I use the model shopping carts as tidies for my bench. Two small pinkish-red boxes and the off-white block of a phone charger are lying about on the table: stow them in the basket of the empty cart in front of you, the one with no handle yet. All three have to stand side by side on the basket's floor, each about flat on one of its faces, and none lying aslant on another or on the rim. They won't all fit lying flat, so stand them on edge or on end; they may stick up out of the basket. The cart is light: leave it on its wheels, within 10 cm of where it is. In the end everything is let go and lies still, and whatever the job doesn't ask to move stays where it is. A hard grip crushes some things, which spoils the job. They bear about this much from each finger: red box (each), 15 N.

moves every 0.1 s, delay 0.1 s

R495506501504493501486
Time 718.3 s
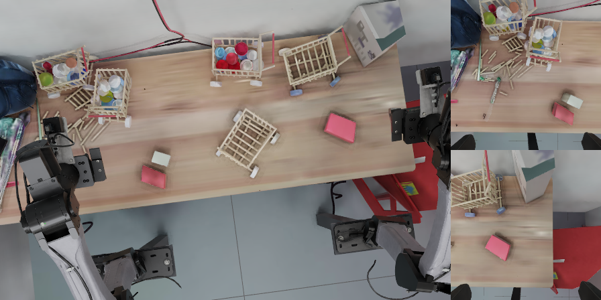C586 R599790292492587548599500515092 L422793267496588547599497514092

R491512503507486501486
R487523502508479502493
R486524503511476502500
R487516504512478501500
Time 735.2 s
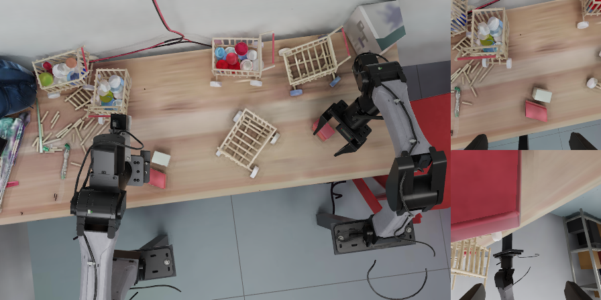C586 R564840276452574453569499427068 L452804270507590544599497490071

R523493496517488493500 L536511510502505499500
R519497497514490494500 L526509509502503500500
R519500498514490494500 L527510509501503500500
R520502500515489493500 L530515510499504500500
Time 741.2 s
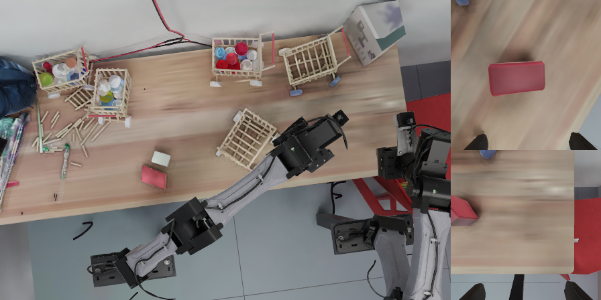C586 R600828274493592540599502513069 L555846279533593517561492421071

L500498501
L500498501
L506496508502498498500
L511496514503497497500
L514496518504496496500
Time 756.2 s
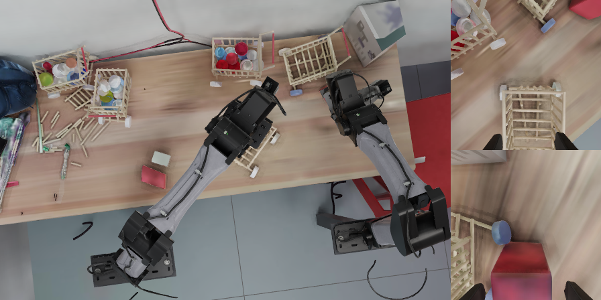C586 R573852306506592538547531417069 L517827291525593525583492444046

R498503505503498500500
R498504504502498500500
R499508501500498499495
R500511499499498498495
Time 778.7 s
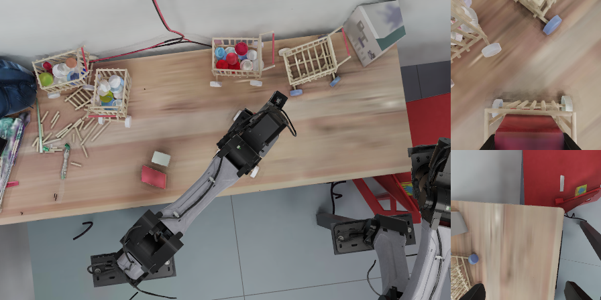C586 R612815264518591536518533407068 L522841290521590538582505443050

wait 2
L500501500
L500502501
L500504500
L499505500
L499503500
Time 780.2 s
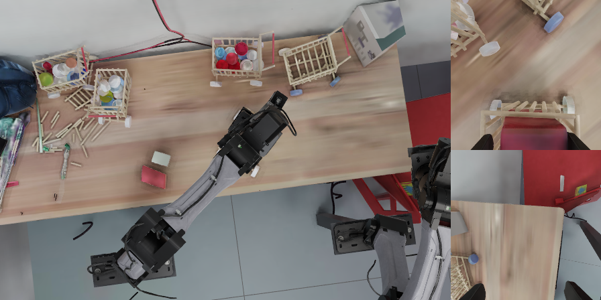C586 R612815264518591536518533407068 L522843290520590538582505443061

L500498499
L498495497
L497492496499500501500
L496486495498500501505
L496480495499500501505
L496469496500500500510
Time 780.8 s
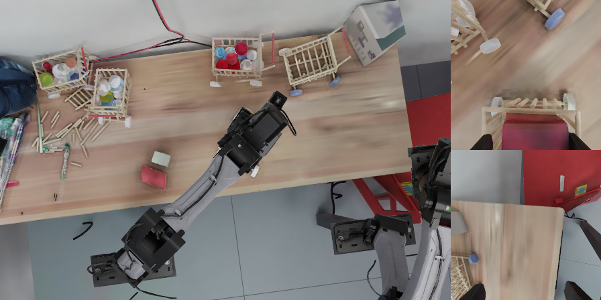C586 R612815264519591536518533407068 L521842290519591537582506443065

L495462496500499500507
L483459497501498499495
L470460497502496498495
L456472494501495499495
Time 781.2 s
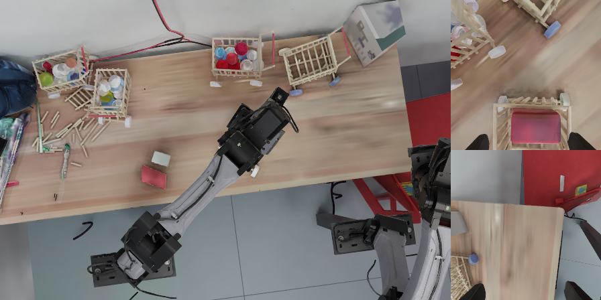C586 R612815264519591536518533407068 L519834291519591538583506445065

L450479491501495499495
L450489487499496500495
L453495486499497501500
L456496487499497501500
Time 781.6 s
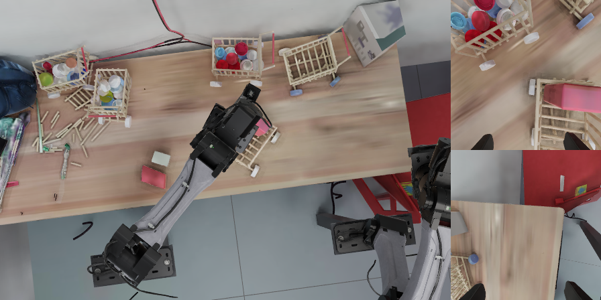C586 R612815264519591536518533407068 L502831291514591539587507452061

L456496488499497500500
L471493490
L471494489501498499500
L469497486501498499500
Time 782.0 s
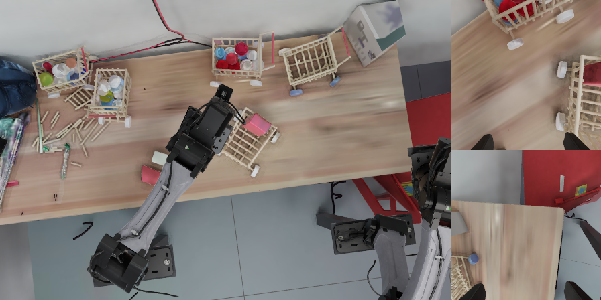C586 R612815264519591536518533407068 L490832290510592539590508457061

L463499486501497499500
L463502484502497498500
L468505482503497498500
L474508479504498497500
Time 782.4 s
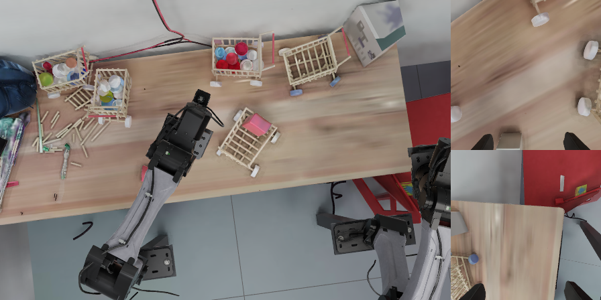C586 R612815264519591536518533407068 L476836284505593536592510463061

L477510480504499497500
L478511481505499497500
L480511483504499497500
L486508486504499497500
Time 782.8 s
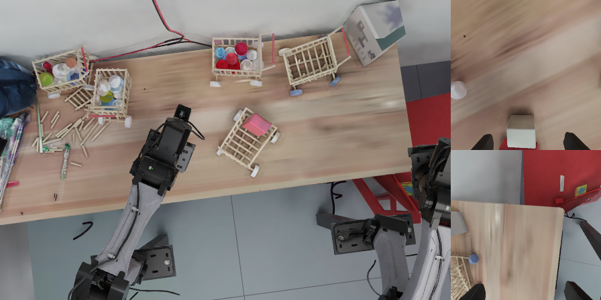C586 R612815264519591536518533407068 L466842276502594535594510466061

L491505490504500497500
L494504491503500497500
L495504492503500498500
L496504493502500498500
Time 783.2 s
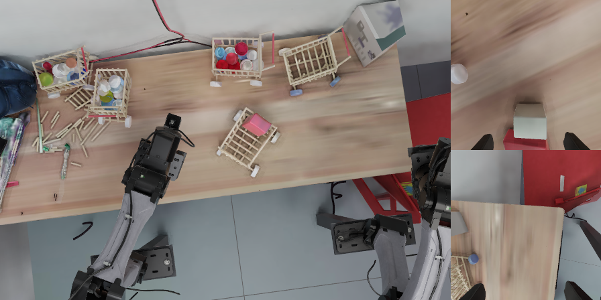C586 R612815264519591536518533407068 L462846273501594534594510468061

L497503494503501498500
L497501495503501498500
L497500495503501498500
L498500495503500498500
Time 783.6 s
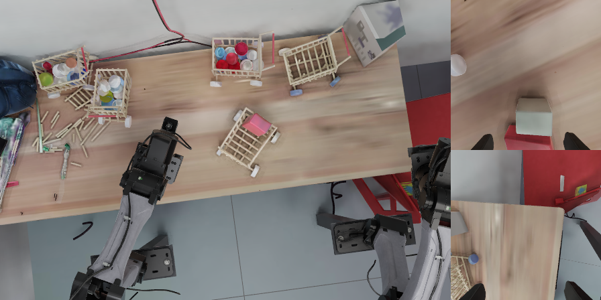C586 R612815264519591536518533407068 L460848271500595532594511469061

L497501494503500498500
L498500495503500497500
L500498497503501497500
L502496499503501497500
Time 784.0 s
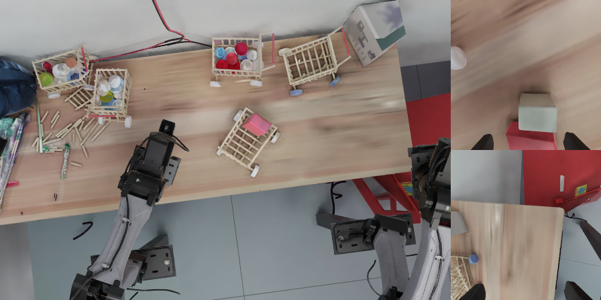C586 R612815264519591536518533407068 L459849270499595531595511470061

L504496499503502497500
L504497499503501497500
L503496499503501497500
L503497499503501498500
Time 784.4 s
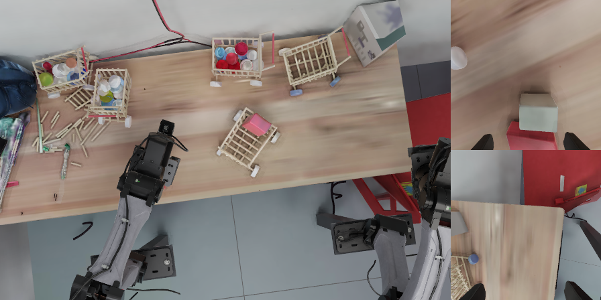C586 R612815264519591536518533407068 L459849270500595532595510469061

L502498500
hold
hold
hold
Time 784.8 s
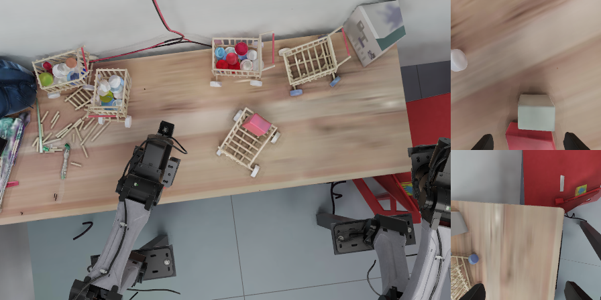C586 R612815264519591536518533407068 L459848270502594534595509469061

hold
L503505502502500499500
L505509505504501499500
L505513505504501499500
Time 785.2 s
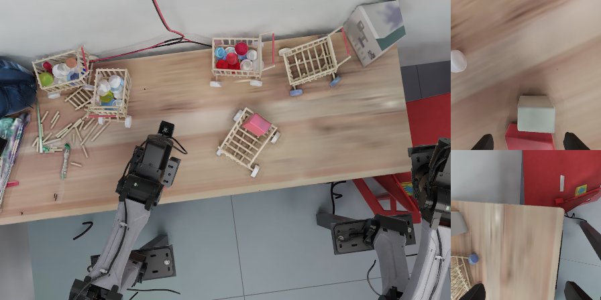C586 R612815264519591536518533407068 L459850270502594535595509469061

L506513505504501499500
L506514506503501499500
L505517505
L503519505501500499495
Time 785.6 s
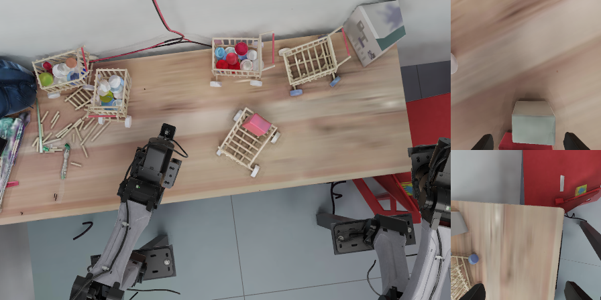C586 R612815264519591536518533407068 L460854270503592538594509469061

L501522503500500500495
L500520501498500500495
L499518499498500501500
L500512500
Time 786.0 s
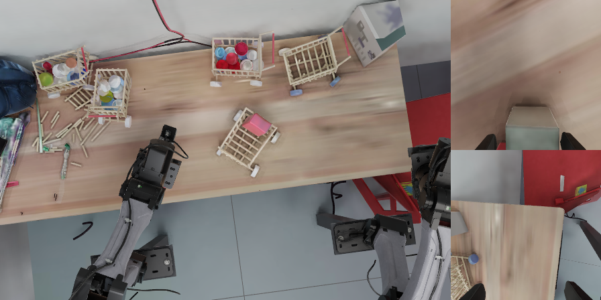C586 R612815264519591536518533407068 L460859270503593537594509468055

L500508500
L500505501
L500505500
L500506500
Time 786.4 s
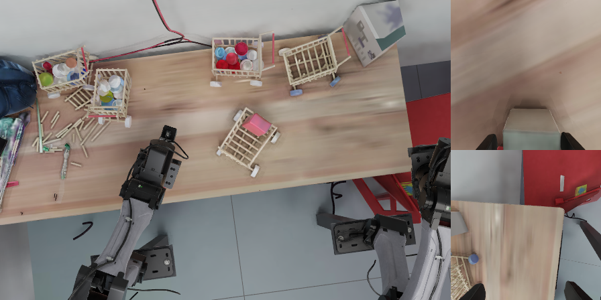C586 R612815264519591536518533407068 L460860270504593538594509468055

L499506500
L499505499498500501495
L499502500499500501495
L500500500500500500495
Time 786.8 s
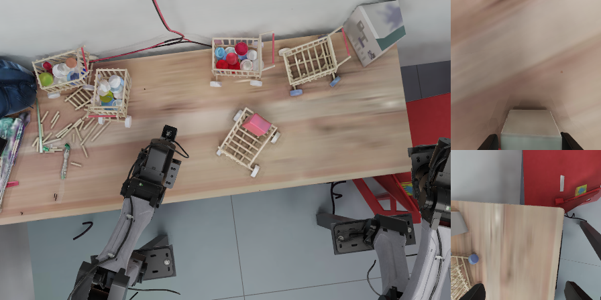C586 R612815264519591536518533407068 L460861270503593536594509468051

L500500500500500500495
L500500500500500500495
L500500500500500500495
L500500500500500500495
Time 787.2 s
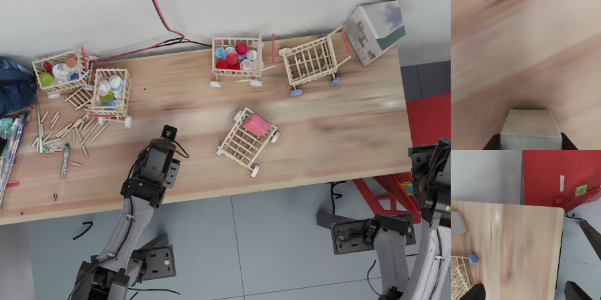C586 R612815264519591536518533407068 L460861270503593536594509468044

L500500500500500500495
L500500500500500500495
L500500500500500500495
L500500500500500500495
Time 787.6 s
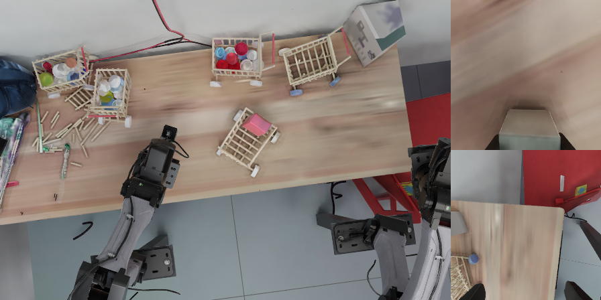C586 R612815264519591536518533407068 L460861270503593536594509468043

L499496498499500500508
L498492496498500501500
L499485495497500501500
L499477494496500501500
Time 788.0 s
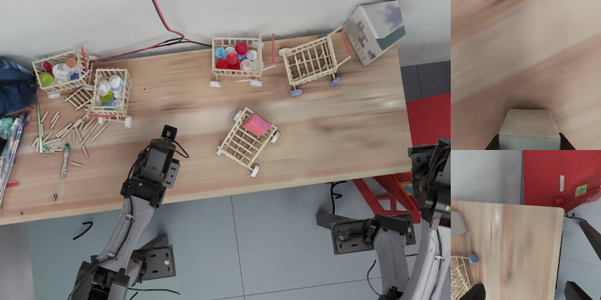C586 R612815264519591536518533407068 L460861269503594535594509468043

L506464501496501500500
L514453508497501499500
L525446516497503498500
L533448518494504498500
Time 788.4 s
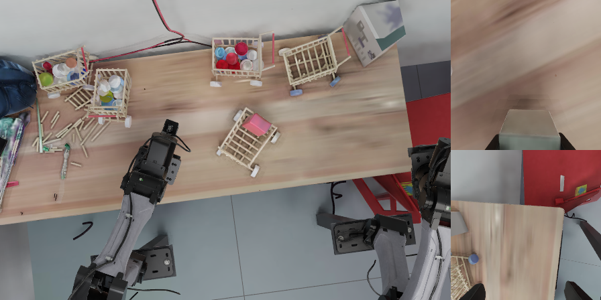C586 R612815264519591536518533407068 L464849274504593536594509466043

L538455516491505498500
L539460513489504498500
L543462508489504498500
L547464506489504498500
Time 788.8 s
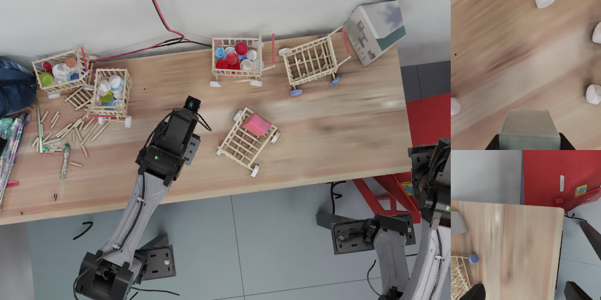C586 R612815264519591536518533407068 L478835285509594533591506458043

L546473499490504498500
L542481494490504498500
L537487490490503498500
L523491489492501499500
